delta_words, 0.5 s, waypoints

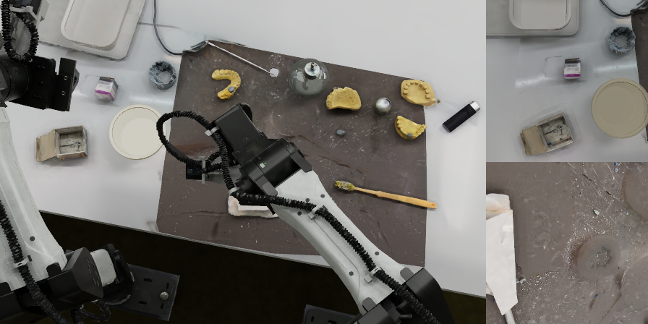R 26 977 226, -2 97 25, 2 -25 97, 46. L -284 791 328, 11 88 46, 97 0 -24, 94. Camera 1101, 0 97 24, 100 0 0

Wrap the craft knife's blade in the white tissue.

R right 10 down 1 near 21 tipnear 15 ccw 2 tipright 2 open 2 L right 0 tipaway 0
